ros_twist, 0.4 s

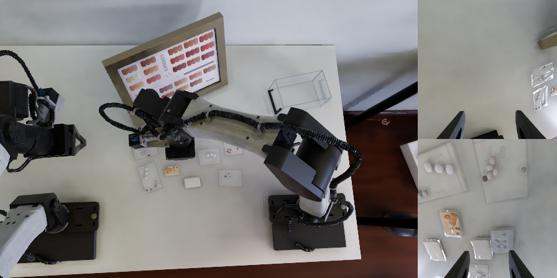R 162 15 36, -11 6 -99, 99 6 -10, 43. L 169 265 84, 12 -31 -94, -1 -95 31, 57. Camera 2 1 867, 21 -8 -97, -4 -100 7

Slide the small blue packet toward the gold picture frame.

right_twist: {linear: {x: 0.026, y: -0.006, z: -0.037}, angular: {x: 0.06, y: 0.06, z: 0.01}}
right_gripper: {position: 0.044}
left_twist: {linear: {x: 0.000, y: 0.000, z: 0.000}, angular: {x: 0.00, y: 0.00, z: 0.00}}
left_gripper: {position: 0.057}
